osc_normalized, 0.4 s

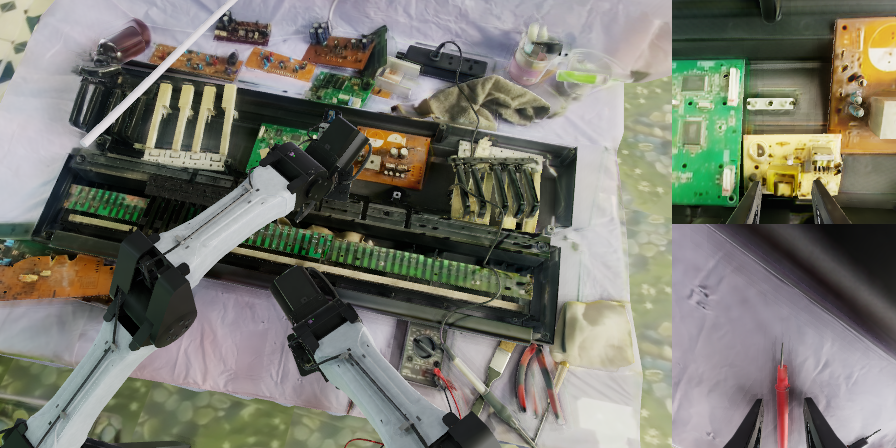R 263 -26 15, 10 5 -99, 58 -81 1, 30. L 565 48 38, 52 5 -85, 3 -100 -4, 38. Camera 136 -75 828, 39 10 -92, 24 -97 0

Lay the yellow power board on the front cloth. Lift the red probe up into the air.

[-0.006, -0.008, -0.004, 0.001, -0.006, -0.002, 0.36, 0.002, 0.000, -0.005, 0.000, 0.000, 0.000, 0.20]
